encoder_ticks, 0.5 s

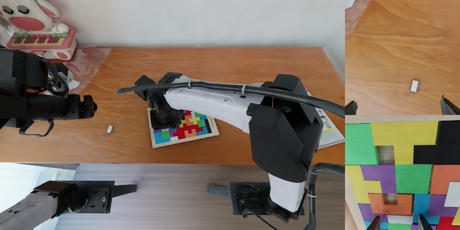R joints 52 126 95 -57 -3 42, 250 34 23, -2 7 -100, 18 -98 -7, 40. L joints -6 64 52 -52 -4 -9, 261 298 154, 44 4 -90, 8 -100 0, 91. Camera 53 -1 558, 42 1 -91, 1 -100 0
2645,3478,3126,1398,2017,2529,40,1979,2776,2642,1451,1999,1943,91

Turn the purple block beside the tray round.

2645,3441,3118,1399,2019,2531,40,1979,2776,2642,1451,1999,1943,92
